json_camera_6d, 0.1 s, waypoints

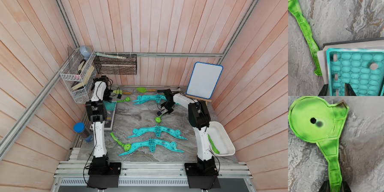R 168 149 1018, -28 62 73, -64 -69 34, 15. L -289 40 1012, 7 58 81, -12 81 -57, 20. Camera 886, 1 -65 -76
{"right": {"position": [0.168, 0.149, 1.018], "rotation": [-0.716, 0.371, -0.591, -0.640, -0.688, 0.343], "gripper": 0.015}, "left": {"position": [-0.289, 0.040, 1.012], "rotation": [0.991, 0.057, -0.123, -0.118, 0.813, -0.570], "gripper": 0.020}}

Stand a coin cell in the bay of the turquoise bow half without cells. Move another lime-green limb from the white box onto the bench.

{"right": {"position": [0.169, 0.150, 1.017], "rotation": [-0.724, 0.375, -0.579, -0.638, -0.683, 0.356], "gripper": 0.030}, "left": {"position": [-0.289, 0.042, 1.015], "rotation": [0.991, 0.058, -0.119, -0.116, 0.814, -0.569], "gripper": 0.021}}
